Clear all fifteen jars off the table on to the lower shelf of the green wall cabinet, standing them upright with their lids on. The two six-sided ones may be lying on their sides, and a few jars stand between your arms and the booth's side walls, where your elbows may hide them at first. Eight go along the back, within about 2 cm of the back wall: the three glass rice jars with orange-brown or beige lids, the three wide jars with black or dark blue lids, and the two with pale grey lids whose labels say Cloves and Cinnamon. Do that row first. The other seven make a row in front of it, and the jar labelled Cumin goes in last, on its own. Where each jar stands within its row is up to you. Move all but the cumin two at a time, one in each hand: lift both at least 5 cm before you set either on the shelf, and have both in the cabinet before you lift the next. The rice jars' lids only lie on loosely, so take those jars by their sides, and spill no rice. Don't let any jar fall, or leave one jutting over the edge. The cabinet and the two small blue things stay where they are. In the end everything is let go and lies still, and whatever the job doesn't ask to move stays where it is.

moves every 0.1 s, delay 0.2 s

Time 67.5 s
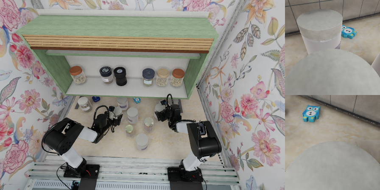C550 R532704381456551574586501551077 L454704374540534585590500457077

R501493498 L498494499499499500490
R502486497498501500490 L497488499498498501490
R499472490 L493474499498497501490
R496458484499502500490 L489459500499496500490
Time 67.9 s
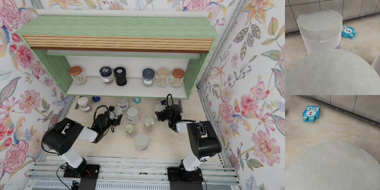C550 R532704381456551574586501551078 L454704374540535585590500457077

R489442483 L482443504502494499490
R484432486504502501490 L477431510505492498490
R481430493504502501490 L473429511506491498490
R482433497503503501490 L472433508505491498490
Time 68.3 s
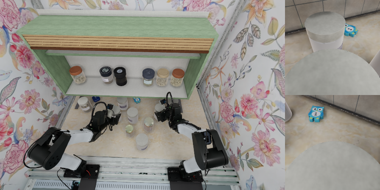C550 R530695376457554572587502550078 L451696372537541583591500460077

R480438498501504501490 L471437505503491499490
R478441497501505500490 L470437504503491499490
R474440497501504500490 L470434505504492498490
R473437497502504501490 L470431505506492498490
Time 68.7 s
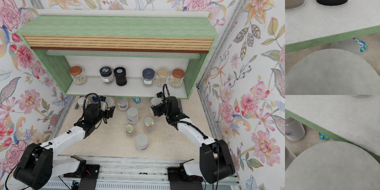C550 R521677376458553574587501549078 L442679375529540587595500468077

R474441502503503502490 L471432508507492498490
R476451506502503501490 L473433510508493498490
R487473505 L483448507508495498490
R497487503 L492462504508498499490
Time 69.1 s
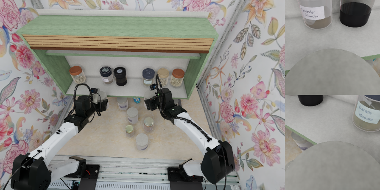C550 R511661375457551574587500550078 L433666378521541589597500477077

R504493500 L499475501506500499490
R504490501503502501490 L500478501506500499490
R502486502504501502490 L501474503509500499490
R501484503505501503490 L501470504510500498490
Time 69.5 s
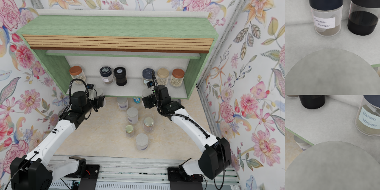C550 R508657376459555573587500549078 L429659379517542589598500481077

R501485503505501503490 L501470505511500498490
R500485502505501503490 L501473504510500498490
R500485502505501503490 L501478503508500499490
R500486502504500503490 L500486501505500499490
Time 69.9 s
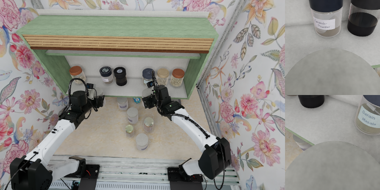C550 R508658376459555573588500548078 L429657379517540590598500481077

R500488501503500502490 L500493500
R499490500503500502490
R498493499 L500502499
R500496500 L500503500
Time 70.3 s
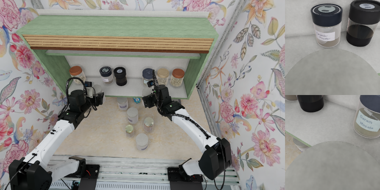C550 R508656377459553574588500548078 L429652380518535592598500481077

L500504500
R500502500 L500503499
R500503500 L500503500
R500503500 L500503500
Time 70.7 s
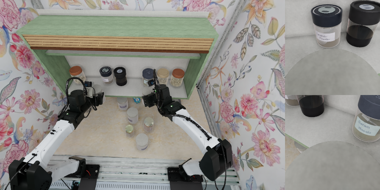C550 R508653377459550576588500548078 L429652380518534592598500481077

R500503500 L500503499
R500503500 L500503499
R500503500 L500503500
R500503500 L500503500
R500503500 L500503500
R500503500 L500503500
R494496508 L494497508499499500490
R487489517499501499490 L488490517500497500490
R481488528499502499490 L482490528500495500490
R477494533498502498490 L479492535500494500490
R477506532496502497490 L478497538499494501490
R478513532494502497490 L479499539500494501490
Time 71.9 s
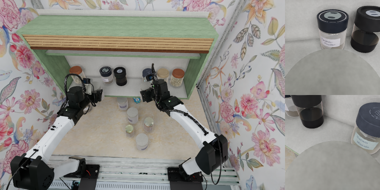C550 R504647383459547578588500547078 L426649385515534593599499484077

R478514532494503497490 L480497539501494501490
R478512532495503497490 L480496539502495501490
R478511532496503497490 L479493540503495501490
R478511532496502497490 L477492540504494501490
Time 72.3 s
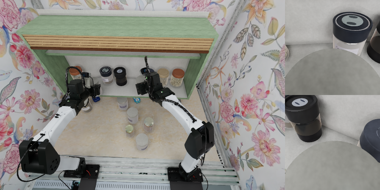C550 R498646394460548578589501545078 L420651396510537592600499490077

R479513532496502497490 L478493540504494501490
R480516533495502497490 L478493540504494501490
R483522533495503496490 L479495541503494501490
R487526531494503496490 L479496538503494501490
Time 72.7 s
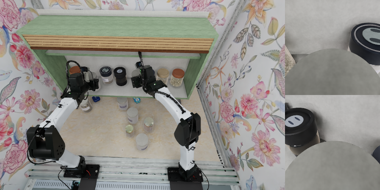C550 R491645406462547580590501543078 L414650408505537593600499495077

R493528521494503496490 L483497529503495501490
R498529517494503496490 L487501523502496500490
R500527515494503496490 L491503520502496500490
R500522517496503497490 L492503520502496500490
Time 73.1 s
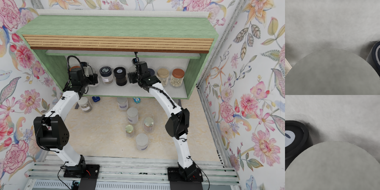C550 R485647418463547580591501541078 L410650420501536593600499499077

R499521515496502497490 L493504518502496500490
R502523511495502497490 L493503515502496500490
R503524509495502497490 L494503512503497500490
R504525508495503496490 L495502511503497500490
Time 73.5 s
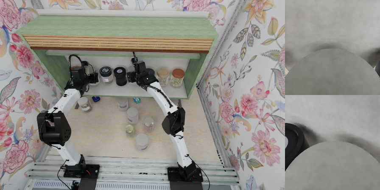C550 R483649422464547581591501540078 L409653424499537593600500501077

R505526509495503496490 L496503510503497500490
R505526510496503497490 L496506510503497500490
R505525508495502497490 L496506509502497500490
R506524507495502497490 L497504508502498500490
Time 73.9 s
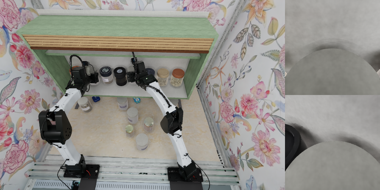C550 R482650424465547581592501540078 L408654426499537593600500502077

R505524507496502497490 L497504506
R506523506495502497490 L497502506
R506522505496502497490 L497502505
R506522505496502497490 L497502505
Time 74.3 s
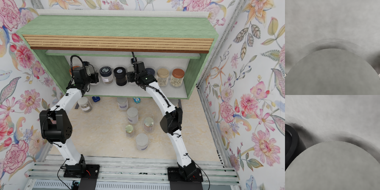C550 R482651424465547581592501540078 L408655427498536593600500502077

R506520505496502497490 L498502504
R505517504496501497490 L498502503
R503514502497501498490 L499502501
R503506501 L499502501
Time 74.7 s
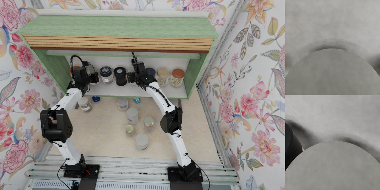C550 R483654425466549580592501539078 L408655428497535594600500503077

R504502500
R504503500
R504502500
R503502500
R503502500
R503503500
R503502500
R503502500
R503502500
R503502500
R503502500
R502502500
R502502500
R502502500
R502502500
R501502500
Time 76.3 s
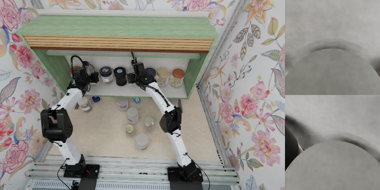C550 R483656425466550580592501539078 L408655429497534594600500504077

R501502499
R501502499
R501502499
R501502499
R501502499
R501502499
R500502499500500499514 L500501499499500500518
R501502500500500499510 L500501499500500500518
R500502500499500499509 L500501499500500500517
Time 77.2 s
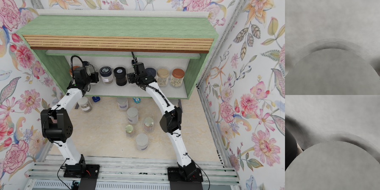C550 R483656425466550580592501538078 L408655429497534594600500504077

R503501503 L500507498
R502500503 L500510497496500500500
R498500502 L500510497496500500500
R495499502 L500510497496500500500
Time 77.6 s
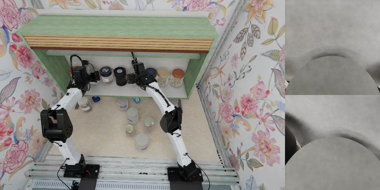C550 R484656424468552579593500538087 L408652429497531595600500504094

R494500502 L500510497496500500500
R494499502 L500509497497500500500
R494499502 L500507498
R495499502 L500506498
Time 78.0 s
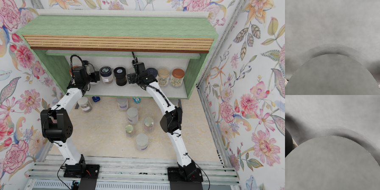C550 R485656425468553579593500537087 L408653429497533594600500504094

R496500501 L500505499
R497500500 L500503499
R497500500
R497500500
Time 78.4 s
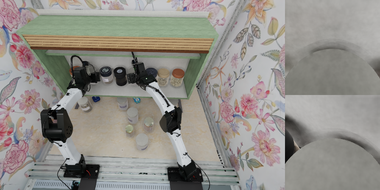C550 R484656425468552579593500537087 L408655429497534594600500504094

R497500500
R498500500
R498500500
hold
hold
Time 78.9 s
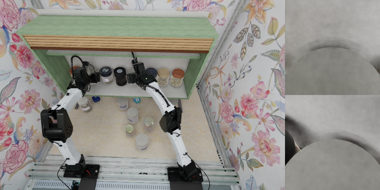C550 R484656425468552579593500538087 L408655428497535594600500504094

hold
R504495490 L501495493
R508490481 L501491485
R513484469 L502483477
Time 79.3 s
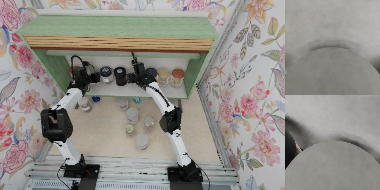C550 R483656425467551580592500538087 L408655428497535594600500504094

R513465461501499501500 L503471472
R509451454505497504500 L502468469504500500500
R505449449506495505500 L501475467504500500500
R504462448505493504500 L498492467503500500500
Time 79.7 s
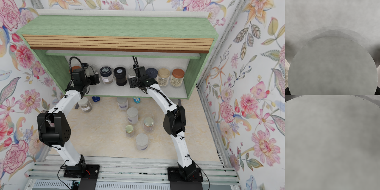C550 R487663420470558576592498538087 L408655423497536593600500504094

R504475451503492503500 L496504469
R503489452502490503500 L492509472503500500500
R503495453501489502500 L491507474505500500500
R504496453501488502500 L491503475507501500500
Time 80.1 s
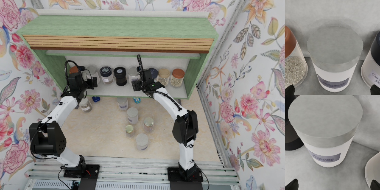C550 R494657408469556577592499539087 L407652412496535594600500504094

R504492454503488503500 L493499477508501501500
R504490454503488504500 L493498478509502501500
R505491455503489504500 L494499478509502501500
R506493458503489504500 L493501478509502501500
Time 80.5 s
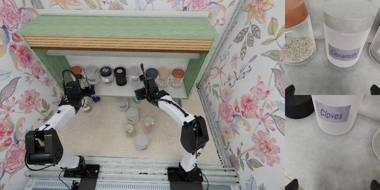C550 R498665396465560572589499545087 L403660402494536593600500506094

R507496458503489503500 L494501478508501501500
R508499458503489503500 L493501479508501501500
R507499458503489503500 L493502480508501501500
R507499458503489503500 L492505482508499501500
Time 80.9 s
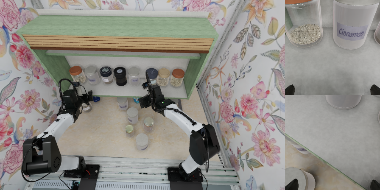C550 R503671383459561568586500551087 L399666393493534594600499507094

R507500458503489503500 L492508483508499502500
R507501458503489503500 L492510487508498502500
R507503458503489503500 L490511489508497502500
R507504459502489503500 L490511492508496502500
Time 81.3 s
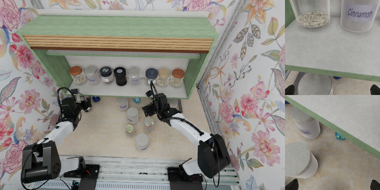C550 R509677371455561566582500557087 L396674385491532594599499510094

R507505459502489503500 L490512494508495502500
R501499470502490503500 L492504499507497502500
R500499471502491503500 L491505499506496501500
R499499473502491503500 L491504499506496501500
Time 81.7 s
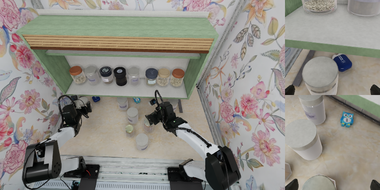C550 R514683360451560563579500561087 L394682381488530595599499513094

R502502471502491502500 L491508497505496501500
R499498477501492502500 L493506499503496500500
R498496480501493502500 L493503500503497500500
R497497481501494503500 L494500501504497500500
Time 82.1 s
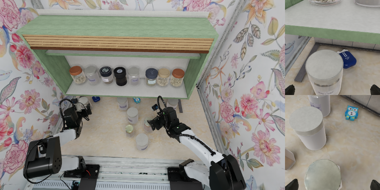C550 R517686354449560562577500564087 L392686379484529595599500516094

R499499480501495502500 L495505499503498500500
R499498482501495502500 L495507499
R498496484501495502500 L496505499502498500500
R498497485500495502500 L496502500502498500500
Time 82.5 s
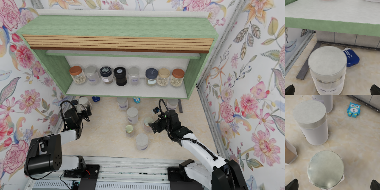C550 R518688351448559561576500565087 L391689378483528594598501518094

R498498484500495502500 L496502500
R497498484500495502500 L496503500
R496496486500495502500 L497503500
R495495489500495502500 L497501501
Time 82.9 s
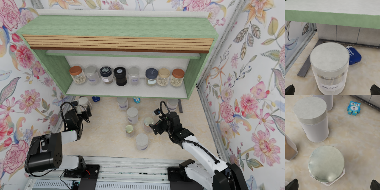C550 R519689349447559561576500565087 L391690378481528594598501519094

R494494490500495502500 L498498502
R494494490500495502500 L498498502
R493494490500495502500 L498498502
R494494490500495502500 L498499502
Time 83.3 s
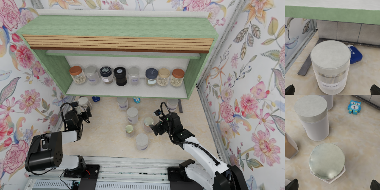C550 R520689348447559561576500566087 L390691377481528594598501519094

R495496491500496501500 L498499501
R496500492499497500500
R498503494498498499500 L500498501
R499504496
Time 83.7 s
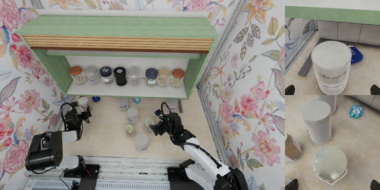C550 R519687347444556561574500567087 L390691377481527594598501520094

R499503497
hold
hold
hold
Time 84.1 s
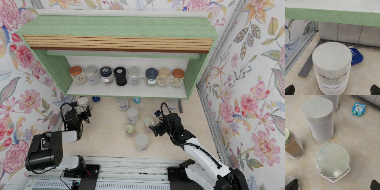C550 R519688346444558559573501568087 L390691378480526594598500520094

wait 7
R498507505501501501508 L498508507
R495516508501501501508 L496516513501499500500
R492525511501501501505 L495524519
R490527513 L494520523504499501500
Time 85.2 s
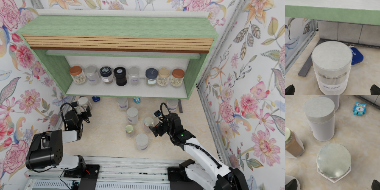C550 R518689346444558559573501569091 L390693378481528594598500520094

R488522516504502502500 L493512527507500501500
R487516518505502503500 L493505528508500502500
R490507517506502504500 L495498522508500502500
R491503517506503504500 L496496520507500501500
